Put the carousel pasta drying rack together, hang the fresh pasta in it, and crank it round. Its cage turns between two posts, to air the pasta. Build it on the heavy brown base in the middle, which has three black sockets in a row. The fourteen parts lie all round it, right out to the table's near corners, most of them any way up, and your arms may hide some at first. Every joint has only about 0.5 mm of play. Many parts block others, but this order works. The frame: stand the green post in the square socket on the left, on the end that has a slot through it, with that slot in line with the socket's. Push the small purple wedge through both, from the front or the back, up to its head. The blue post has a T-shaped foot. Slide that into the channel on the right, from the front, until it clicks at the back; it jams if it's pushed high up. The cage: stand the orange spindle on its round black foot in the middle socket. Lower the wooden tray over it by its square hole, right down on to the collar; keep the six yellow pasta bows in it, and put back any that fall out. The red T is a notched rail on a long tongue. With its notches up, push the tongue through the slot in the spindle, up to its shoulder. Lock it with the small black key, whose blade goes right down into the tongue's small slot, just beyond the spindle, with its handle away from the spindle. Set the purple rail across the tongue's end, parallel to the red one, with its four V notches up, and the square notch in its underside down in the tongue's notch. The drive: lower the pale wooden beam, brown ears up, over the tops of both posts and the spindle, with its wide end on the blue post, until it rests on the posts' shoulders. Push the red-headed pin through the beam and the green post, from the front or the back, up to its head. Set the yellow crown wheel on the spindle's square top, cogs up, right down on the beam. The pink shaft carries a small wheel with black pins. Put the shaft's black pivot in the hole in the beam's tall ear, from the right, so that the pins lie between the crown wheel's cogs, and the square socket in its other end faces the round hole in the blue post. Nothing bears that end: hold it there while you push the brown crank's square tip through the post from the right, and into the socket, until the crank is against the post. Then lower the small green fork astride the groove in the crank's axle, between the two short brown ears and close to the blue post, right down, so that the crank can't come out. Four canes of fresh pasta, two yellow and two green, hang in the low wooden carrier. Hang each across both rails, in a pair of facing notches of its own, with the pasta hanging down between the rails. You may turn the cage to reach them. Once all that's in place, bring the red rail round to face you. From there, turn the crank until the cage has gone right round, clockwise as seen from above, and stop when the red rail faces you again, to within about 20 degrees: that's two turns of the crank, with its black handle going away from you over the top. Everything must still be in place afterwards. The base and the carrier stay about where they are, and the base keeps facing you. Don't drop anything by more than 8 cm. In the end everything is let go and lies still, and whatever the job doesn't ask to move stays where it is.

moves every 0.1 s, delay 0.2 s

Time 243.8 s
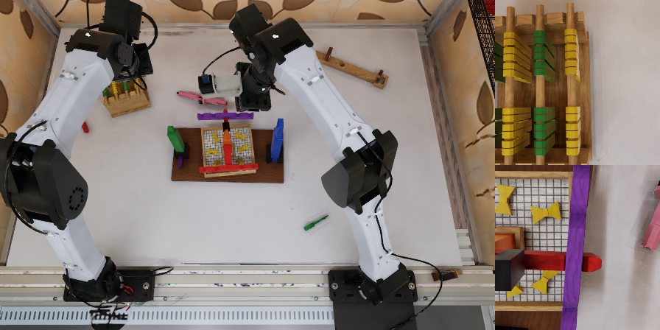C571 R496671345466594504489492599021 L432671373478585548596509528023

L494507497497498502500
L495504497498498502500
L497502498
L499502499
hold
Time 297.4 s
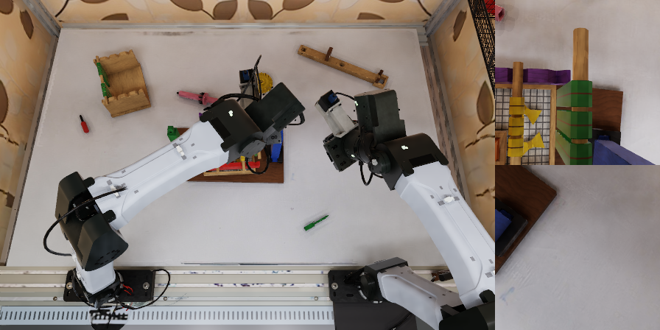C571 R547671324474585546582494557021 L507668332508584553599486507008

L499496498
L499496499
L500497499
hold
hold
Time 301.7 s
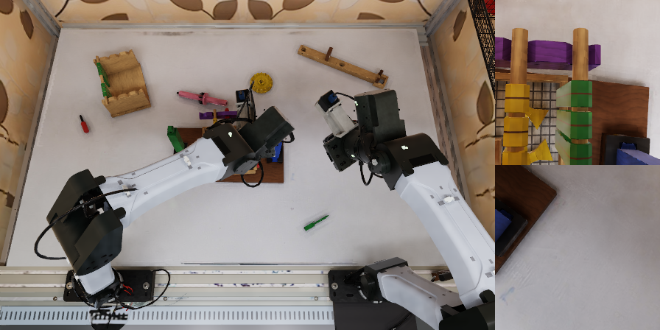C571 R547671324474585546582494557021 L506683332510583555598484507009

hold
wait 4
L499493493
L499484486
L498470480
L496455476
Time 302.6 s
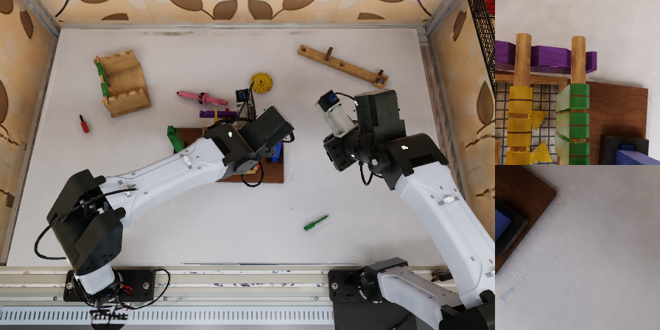C571 R547671324474585546582494557021 L505683332509583554599485507019

L495435482499498498500
L490424490498496499500
L475426500496494501500
L459438502492494505500
L446465503489494508500
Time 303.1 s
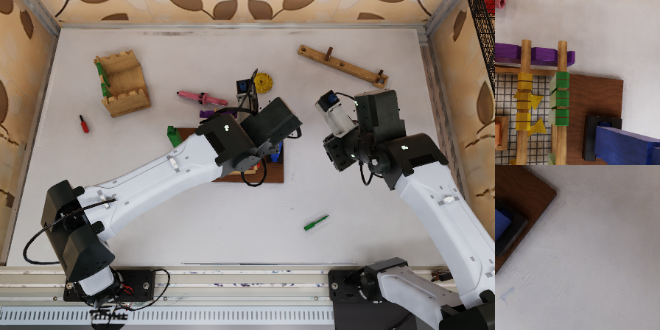C571 R547671324474585546582494557021 L507660329512582556598481507019

L445484502488496509500
L449498499488498509500
L467499493490501506500
L469495496493501502500
L467492500495501500500
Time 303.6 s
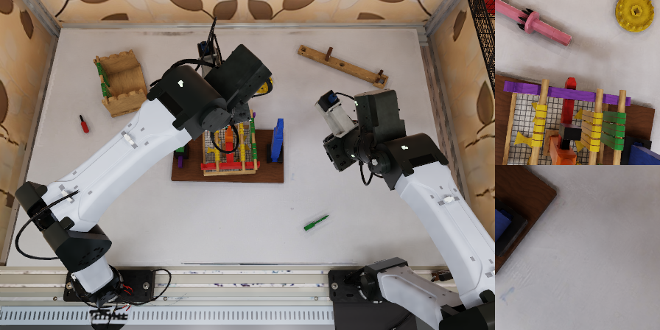C571 R547671324474585546582494557021 L487651335499587549598490519019

L461491503495501499500
L467492501496501499500
L469497501496502500500
L469502502496502500500
L465504504495502500500
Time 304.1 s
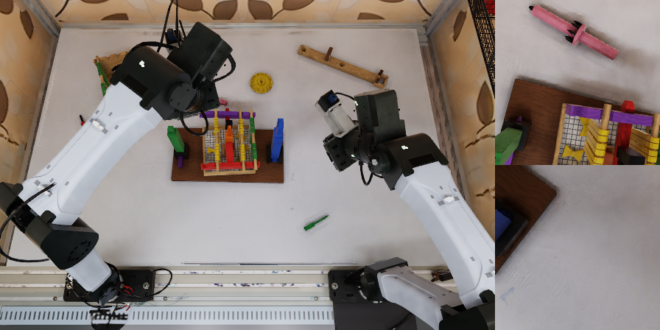C571 R547671324474585546582494557021 L473650340496589546597493522019

L473500505497501498500
L475499506499502498500
L475501507499503497500
L470503509499502498500
L476500508500501497500
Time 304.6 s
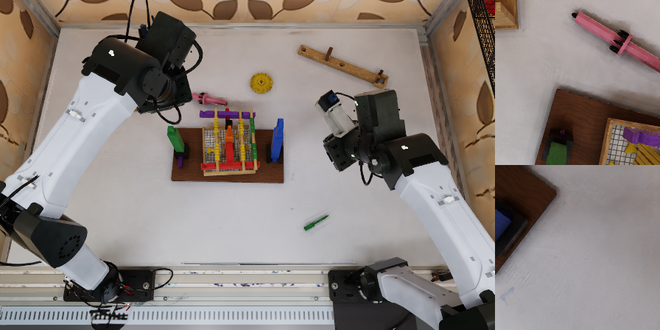C571 R547671324474585546582494557021 L460655343493591540597497524019

L477500509500502497500
L477502510500503497500
L472504512499503497500
L477502509500502498500
L479504510500502498500
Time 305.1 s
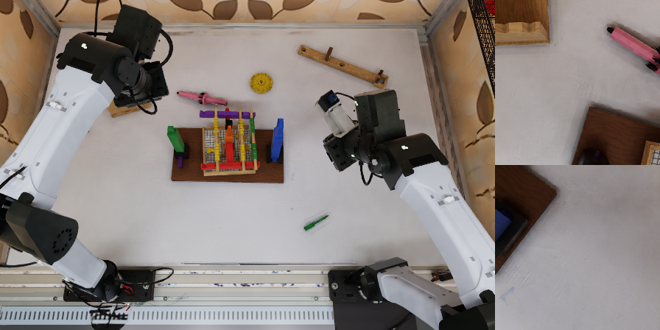C571 R547671324474585546582494557021 L445658349491592538596498527019

L479508512499503498500
L474511515498502498500
L479511513498502498500
L480515515497502498500
L480516518498503498500
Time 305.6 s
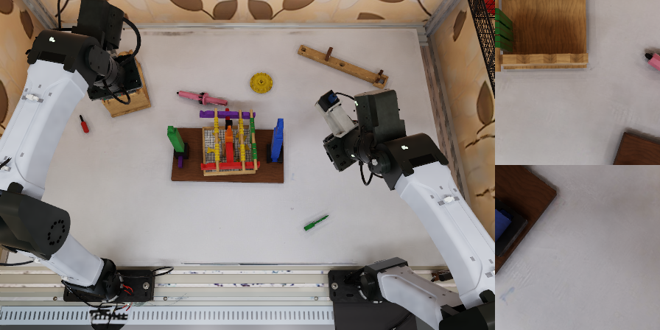C571 R547671324474585546582494557021 L431660354489592537595499530019

L475516521498502498500
L481511518
L482508519
L484506520501503498500
L483506521501503498500
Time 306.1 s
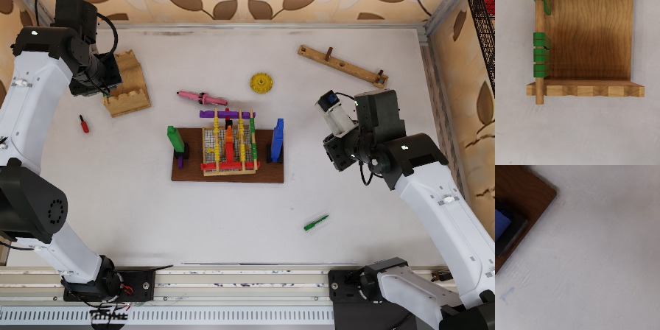C571 R547671324474585546582494557021 L420667358488594533595502531019

L487506517
L491506514
L495504512500502497500
L496502514501502497500
L495503512
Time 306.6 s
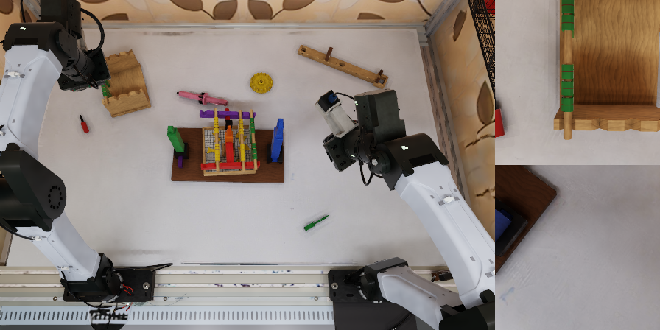C571 R547671324474585546582494557021 L413670363487594532595502530019

L496504509
L500502507500501497500
L501501508
L501501509
L499503508
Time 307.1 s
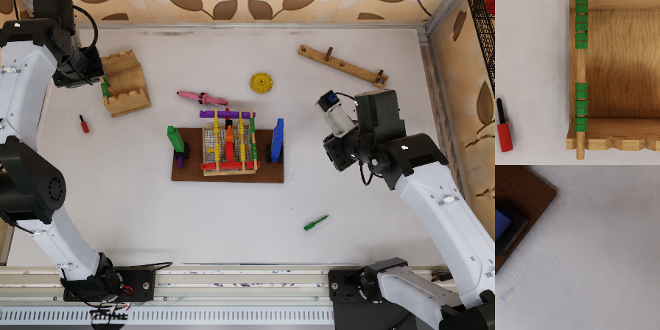C571 R547671324474585546582494557021 L409671366487594532595503531019

L499503507
L501503505
L504501504
L505500503
L506500503
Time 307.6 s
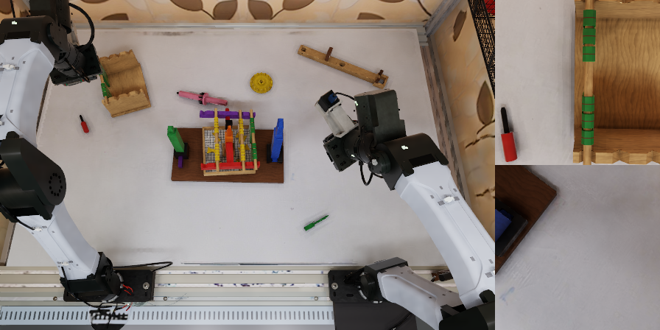C571 R547671324474585546582494557021 L407672367487594532595503531019

L506500503
L505501503
L503501501
L502502500
hold
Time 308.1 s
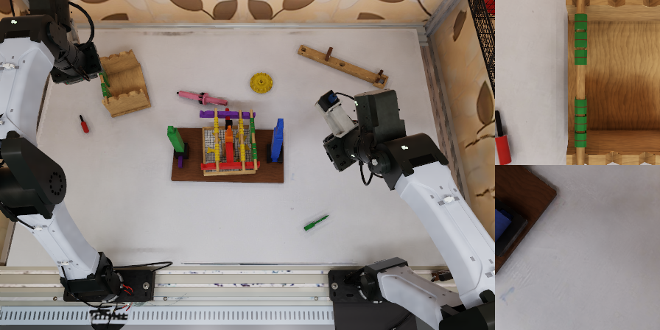C571 R547671324474585546582494557021 L408671369489594533595500530019

hold
hold
L498510505499500500505
L496519511500500500505
L494530518
L492535523
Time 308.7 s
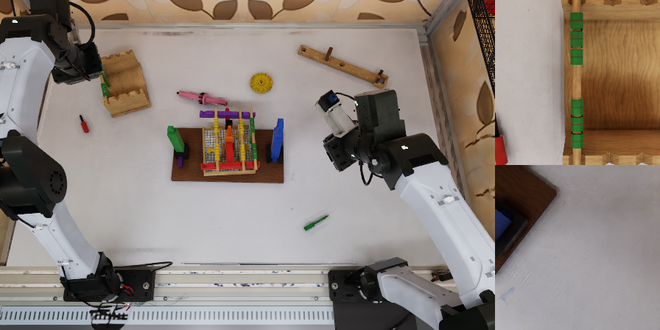C571 R547671324474585546582494557021 L408674369490594532595500530023

L493528519
L494526517
L495522515
L496520513
L496521510
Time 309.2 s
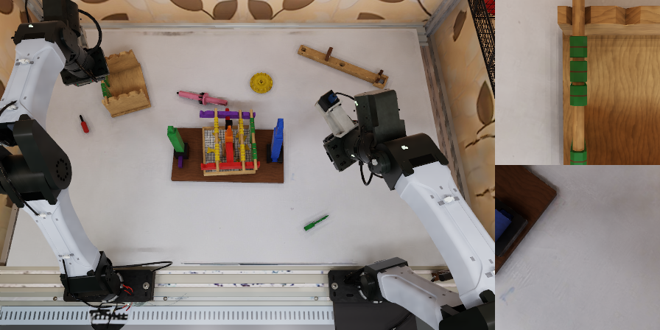C571 R547671324474585546582494557021 L406684375490594532595500530023

L496520508
L497517506
L497515505
L497515504
L497514504
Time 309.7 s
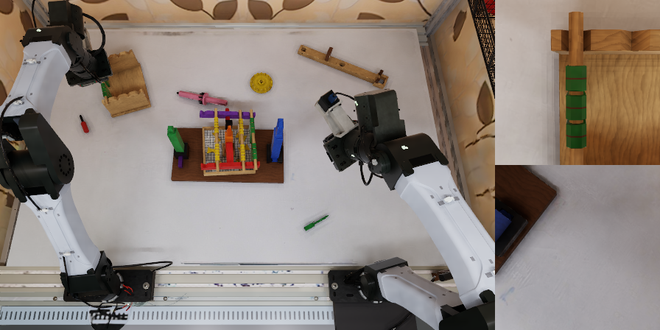C571 R547671324474585546582494557021 L405690378490594532595500530023

L498513503
L498513503
L498513503
L498512502
L498510501
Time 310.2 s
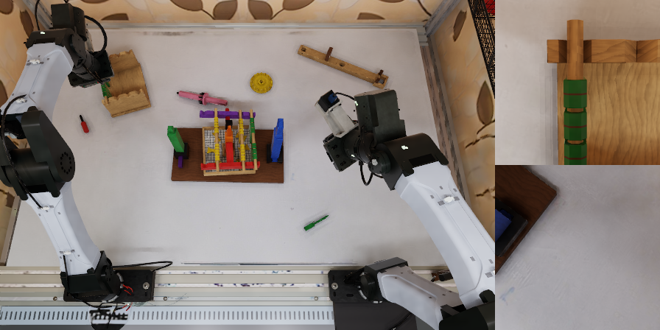C571 R547671324474585546582494557021 L405693379490594533595500530023

L498507500
L498506499
L498506499
L499505499
L499502501
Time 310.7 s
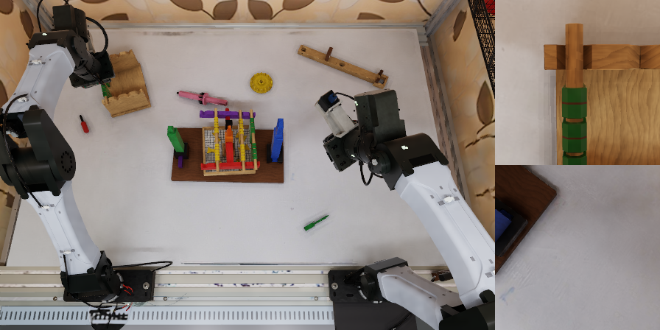C571 R547671324474585546582494557021 L405695379490594532595500530023

hold
hold
hold
hold
hold
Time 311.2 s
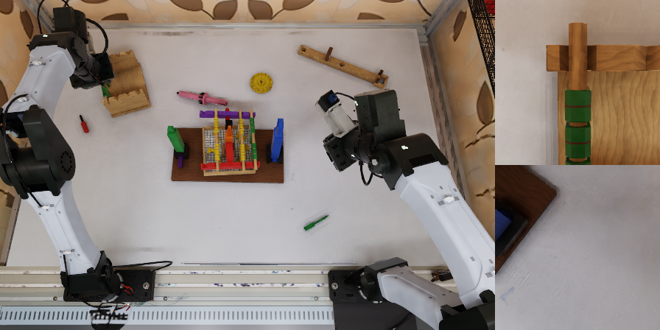C571 R547671324474585546582494557021 L405695380490594533595500530023

L500501499499500499477
L500501499499500499477
L500501499500500499492
L500501499499500500494
L500501499499500500494
L500501499499500500494
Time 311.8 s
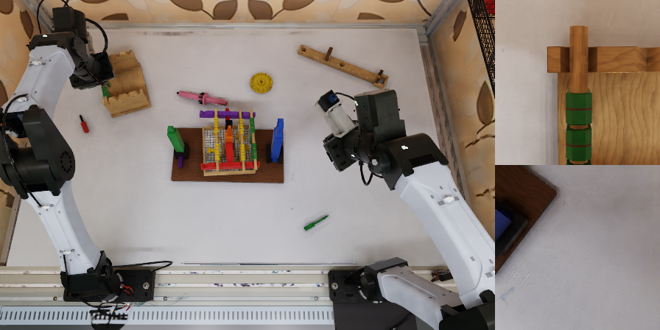C571 R547671324474585546582494557021 L405695380490594533595499530006

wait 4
L500491499
L500481500
L500468499
L500456500
L503449499
L506450497
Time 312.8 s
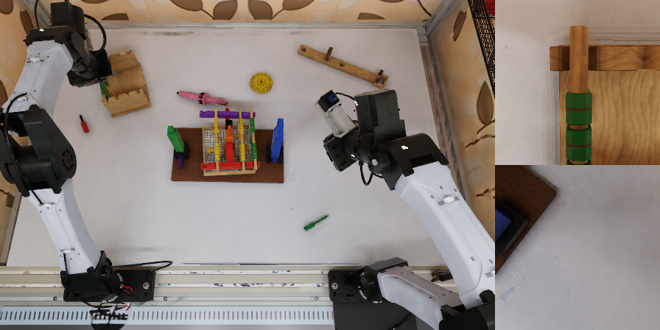C571 R547671324474585546582494557021 L404690380490595531595500530007

L519457489501500498494
L531464482499500496494
L541471477499500495494
L548465478502500495494
L548458480506499495494
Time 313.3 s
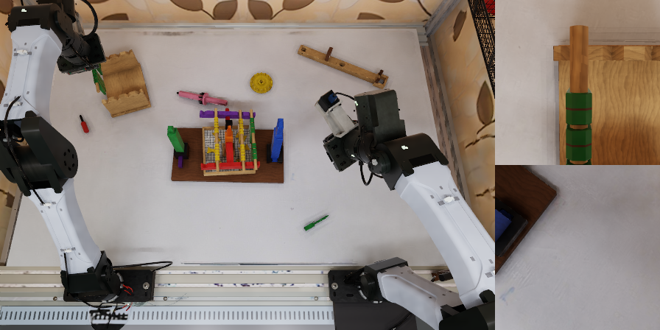C571 R547671324474585546582494557021 L409679378492596528596499529007

L533459485508498496494
L531460485508497496494
L533464484507497496494
L539465481507497496494
L532467485507498497494
